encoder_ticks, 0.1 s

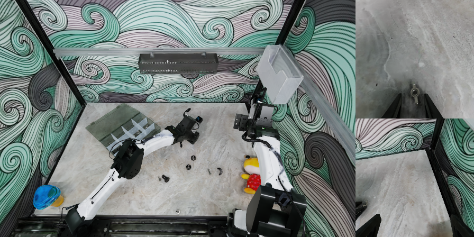R joints -14 78 66 -27 -3 -2, 400 -400 245, 76 -15 -64, -20 -98 0, 92. L joints -44 159 135 -23 -1 0, 484 -175 17, 50 -49 -72, -70 -72 0, 30. Camera -109 -85 866, 64 1 -76, 1 -100 -1
1885,2939,2797,1744,2019,2027,92,1542,3853,3583,1789,2034,2043,30

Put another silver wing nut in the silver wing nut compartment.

1885,2939,2797,1744,2019,2027,92,1539,3873,3618,1763,2032,2040,30
